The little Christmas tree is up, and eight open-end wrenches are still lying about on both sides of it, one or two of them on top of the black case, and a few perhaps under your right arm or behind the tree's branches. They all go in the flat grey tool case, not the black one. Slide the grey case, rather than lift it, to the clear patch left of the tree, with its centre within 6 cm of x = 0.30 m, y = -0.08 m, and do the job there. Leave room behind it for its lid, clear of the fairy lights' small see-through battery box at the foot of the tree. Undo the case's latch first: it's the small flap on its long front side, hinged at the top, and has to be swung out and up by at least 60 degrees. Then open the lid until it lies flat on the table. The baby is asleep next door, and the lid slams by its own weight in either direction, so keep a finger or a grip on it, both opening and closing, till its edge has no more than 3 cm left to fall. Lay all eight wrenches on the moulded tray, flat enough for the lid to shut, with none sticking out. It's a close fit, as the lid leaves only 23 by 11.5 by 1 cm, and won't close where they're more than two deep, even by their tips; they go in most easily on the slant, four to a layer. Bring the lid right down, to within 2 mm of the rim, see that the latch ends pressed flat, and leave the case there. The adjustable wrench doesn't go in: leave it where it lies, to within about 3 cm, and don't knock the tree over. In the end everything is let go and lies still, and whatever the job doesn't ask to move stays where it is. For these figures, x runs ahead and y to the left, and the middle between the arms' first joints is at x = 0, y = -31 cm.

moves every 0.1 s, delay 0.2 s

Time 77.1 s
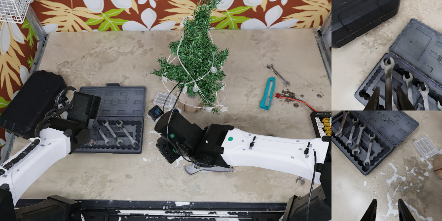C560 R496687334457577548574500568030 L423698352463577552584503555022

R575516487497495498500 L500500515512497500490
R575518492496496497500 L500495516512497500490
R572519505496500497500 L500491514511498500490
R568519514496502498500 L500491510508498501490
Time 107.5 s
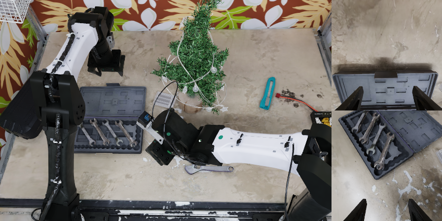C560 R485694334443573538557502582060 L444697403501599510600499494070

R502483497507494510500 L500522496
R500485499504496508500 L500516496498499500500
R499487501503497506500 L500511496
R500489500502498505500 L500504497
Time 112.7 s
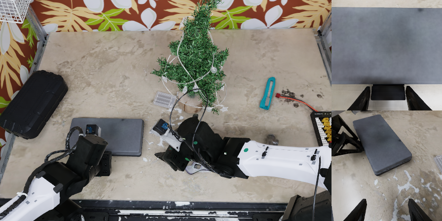C560 R488691331432563538550502587060 L440707332503580560600500494049

L500503500501500500514
L498504498500500500511
L496496496502500501506
L495485496506500500500
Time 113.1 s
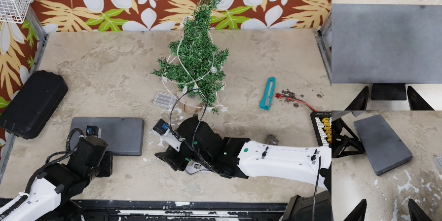C560 R488691331432563538550502587060 L439710331502581558600501494061

L498477498510501498500
L500473502512501497500
L499480504509500499500
L499486504506499500500
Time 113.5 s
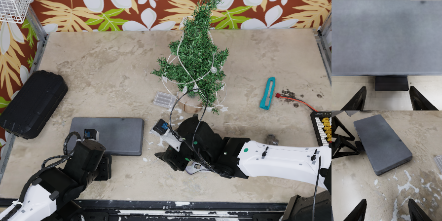C560 R488691331432563538550502587060 L439706329505578562600499493060

L499487506506499500500
L501486508507499499500
L501485509507498498500
L501485509507498498500
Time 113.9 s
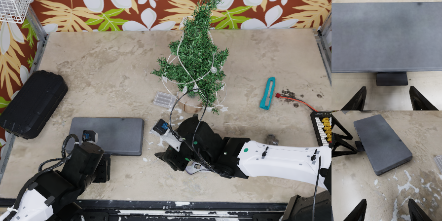C560 R488691331432563538550502587060 L438706328504579562600501492060

L502486509507499498500
L502489507505499498500
L502493505504500499500
L502495504
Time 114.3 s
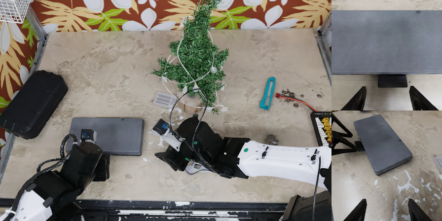C560 R488691331432563538550502587060 L438704329504576565600500493060

L502497503
L502498502
L501499501
hold
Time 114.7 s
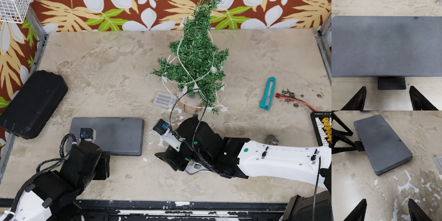C560 R488691331432563538550502587060 L439703330504574567600500494060

hold
hold
hold
L500501499499500500462
L500500500499500500462
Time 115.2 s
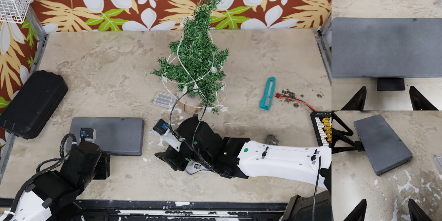C560 R488691331432563538550502587060 L439702331505574567600500493060

L501500500499500500480
hold
L504505499497501499500
L506509498495501499500
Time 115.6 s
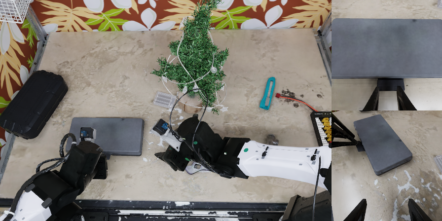C560 R488691331432563538550502587060 L439702331505574567600500493023

L506516498493501498500
L506521498493502498500
L505525495491502497500
L503529492489501498500
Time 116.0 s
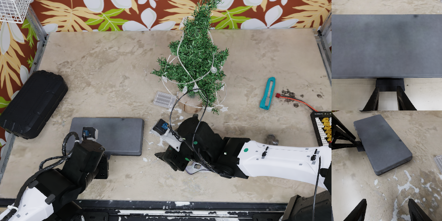C560 R488691331432563538550502587060 L440704331505577564600500492023

L501527494490501500500
L501523497491502500500
L500518501494502500500
L499514505495502500500
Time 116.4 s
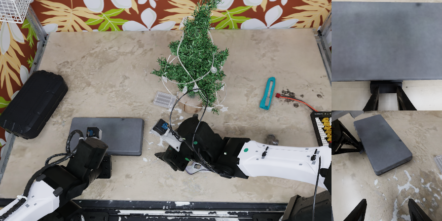C560 R488691331432563538550502587060 L441709331505581559600499493023

L499511505496501500500
L499508506
L499506502498501500500
L498507496497500501500
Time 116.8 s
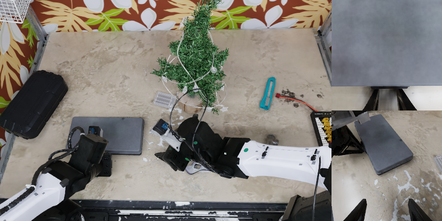C560 R488691331432563538550502587060 L440712333504583555600500494023

L494505485495499502500
L490504476493498503500
L486496467493497505540
L485487462495496506540
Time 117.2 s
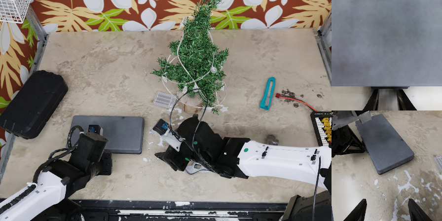C560 R488691331432563538550502587060 L439711331504584555600500494032

L487475466499496505528
L487468471502496504508
L490475478502497503500
L493484484501498502500
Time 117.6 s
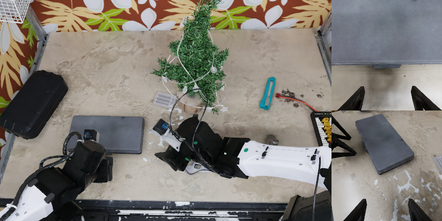C560 R488691331432563538550502587060 L441701326507579560600498492069

L492497489498498503500
L490502493497497504500
L491504495497497504500
L492504495498498503500
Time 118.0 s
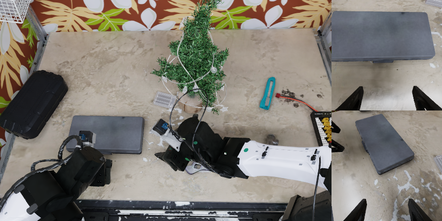C560 R488691331432563538550502587060 L441696323508578562600497491069

L493504496498498503500
L494504496498498503500
L495504497498499502500
L497503497
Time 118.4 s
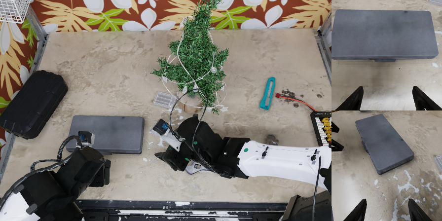C560 R488691331432563538550502587060 L440696322506578562600498492069

L498502498
L499502499
hold
hold
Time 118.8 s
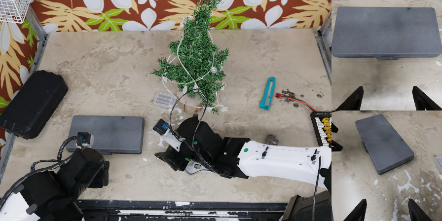C560 R488691331432563538550502587060 L439697322505579561600500492069

hold
hold
hold
hold
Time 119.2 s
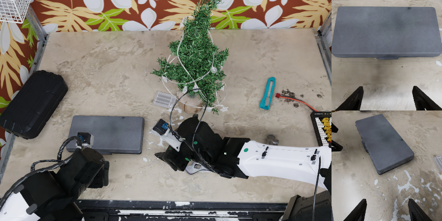C560 R488691331432563538550502587060 L439697322505579561600500492069

hold
hold
hold
hold
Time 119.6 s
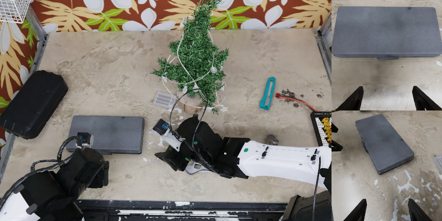C560 R488691331432563538550502587060 L439696322505579561600500493069

hold
hold
hold
hold
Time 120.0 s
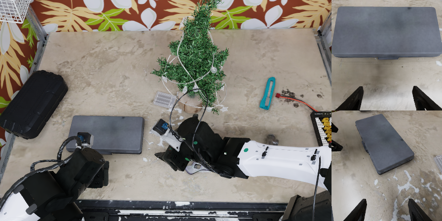C560 R488691331432563538550502587060 L439696322505579561600500492069

done
